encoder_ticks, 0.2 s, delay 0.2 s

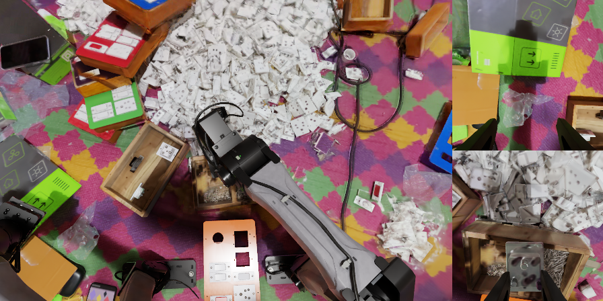R joints 36 92 78 -59 8 21, 295 -4 150, 29 6 -95, 23 -97 1, 33. L joints 58 73 70 -62 0 -1, 150 448 202, 20 36 -91, 86 -51 0, 65. Camera 149 7 769, 25 -1 -97, -4 -100 0
2455,3099,2930,1381,2138,2292,33,2711,2880,2845,1343,2049,2035,65

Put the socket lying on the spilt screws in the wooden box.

2538,3179,2997,1378,2114,2277,0,2711,2880,2845,1343,2049,2035,65
